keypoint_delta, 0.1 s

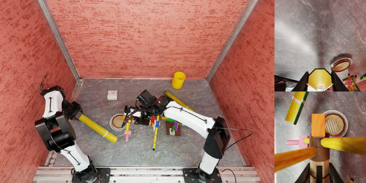R 0 714 366, -52 86 5, 9 0 100, 28. L -346 750 412, 31 95 4, 53 -21 82, 40. Camera 883, 1 77 63, 100 -1 0

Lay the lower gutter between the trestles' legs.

R498509501513506524508507469 L491527500496503463546484524
